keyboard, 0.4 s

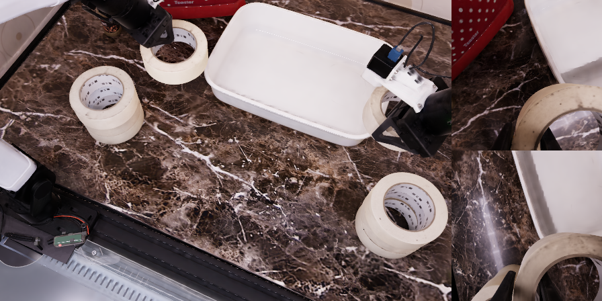R 242 542 310, -40 87 27, 64 6 76, 23. L -117 566 523, 33 88 33, 68 1 -73, 25. Camera 717, 0 89 45, 100 0 0

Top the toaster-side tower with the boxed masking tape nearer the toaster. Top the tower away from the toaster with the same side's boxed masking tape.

R> d3 f4 s40 e2 x23 L> a42 r5 s15 x25
